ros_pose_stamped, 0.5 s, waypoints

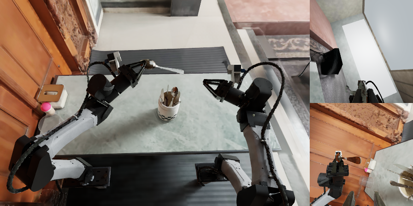R 279 -215 344, 62 79 -7, 30 -31 -90, 26. L 333 28 399, 61 -76 24, -35 2 94, 11. Camera -132 10 892, 51 -3 -86, -4 -100 1
right_pose: {position: {x: 0.2787, y: -0.2146, z: 0.3436}, orientation: {x: -0.726, y: 0.083, z: -0.358, w: 0.581}}
right_gripper: {position: 0.0258}
left_pose: {position: {x: 0.3332, y: 0.0283, z: 0.3988}, orientation: {x: 0.604, y: 0.128, z: 0.356, w: 0.701}}
left_gripper: {position: 0.0106}

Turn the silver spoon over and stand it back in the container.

right_pose: {position: {x: 0.2349, y: -0.2399, z: 0.3067}, orientation: {x: -0.821, y: 0.054, z: -0.401, w: 0.402}}
right_gripper: {position: 0.0263}
left_pose: {position: {x: 0.3304, y: 0.0103, z: 0.3907}, orientation: {x: 0.761, y: 0.027, z: 0.376, w: 0.528}}
left_gripper: {position: 0.0000}
